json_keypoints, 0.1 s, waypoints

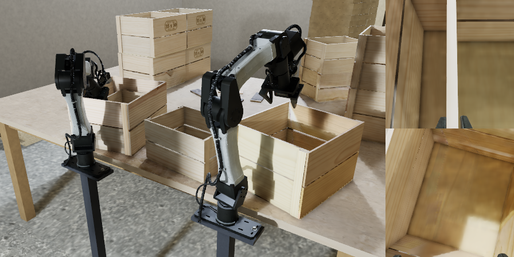R 277 -352 314, 50 0 -87, 1 -100 0, 75. L 285 484 155, 63 13 -76, 20 -98 1, 12. Camera -781 -699 687, 77 50 -40, 55 -84 0
{"right": {"points": [217.0, -353.0, 418.1, 276.4, -305.0, 314.1, 277.7, -399.8, 314.3]}, "left": {"points": [208.6, 469.1, 246.2, 287.8, 468.9, 154.6, 281.4, 499.8, 154.5]}}

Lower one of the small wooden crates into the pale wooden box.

{"right": {"points": [212.6, -336.8, 415.5, 267.3, -294.8, 310.7, 274.4, -368.0, 310.8]}, "left": {"points": [212.0, 470.5, 241.9, 289.5, 463.8, 147.2, 279.0, 512.6, 148.3]}}
